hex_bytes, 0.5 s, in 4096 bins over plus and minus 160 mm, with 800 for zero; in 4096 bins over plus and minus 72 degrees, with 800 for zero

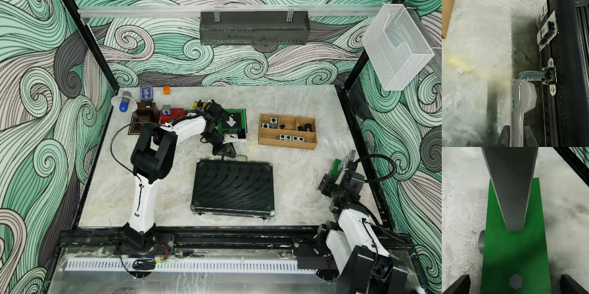R 431 862 354, 31 70 65, 90 2 -44, 76. L 35 848 479, 62 76 -19, -8 -18 -98, 10. Camera 888, -1 85 52, 100 2 0

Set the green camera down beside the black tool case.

7FD7FD8028008008002A28058017F8800800800FFF
